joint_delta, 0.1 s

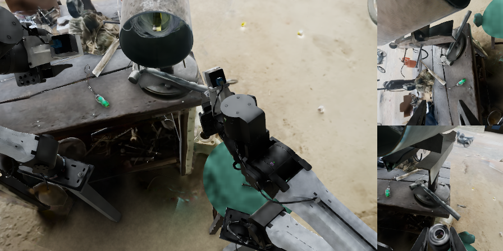R joints 56 45 40 -16 18 0, 216 -93 257, 76 55 -34, 61 -78 11, 29. L joints -70 57 95 -93 -37 16, 147 205 365, 73 -22 -65, -68 -37 -63, 40. Camera -151 -154 785, 46 14 -88, 30 -95 0

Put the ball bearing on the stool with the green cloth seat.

R433478431533411462498 L470513501495476496501
